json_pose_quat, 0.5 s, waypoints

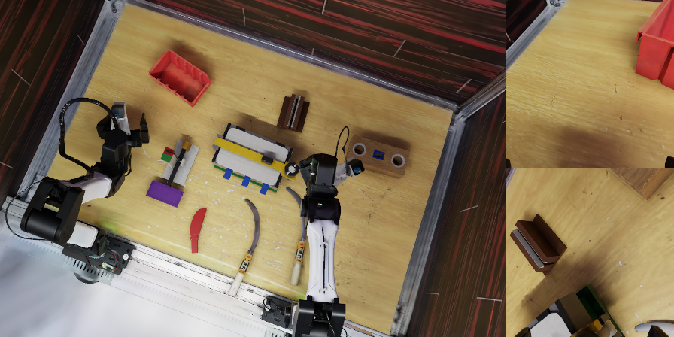R 390 -216 167, 57 9 -81, -60 -63 -49, 72. L 373 354 75, 83 32 -45, 33 -94 -6, 94. Camera 69 -144 1469, 20 7 -98, 33 -94 0
{"right": {"position": [0.390, -0.216, 0.167], "rotation": [0.169, -0.867, 0.393, -0.254], "gripper": 0.072}, "left": {"position": [0.373, 0.354, 0.075], "rotation": [0.115, -0.843, -0.127, -0.510], "gripper": 0.094}}

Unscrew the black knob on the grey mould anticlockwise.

{"right": {"position": [0.366, -0.157, 0.176], "rotation": [0.077, -0.811, 0.579, -0.045]}}
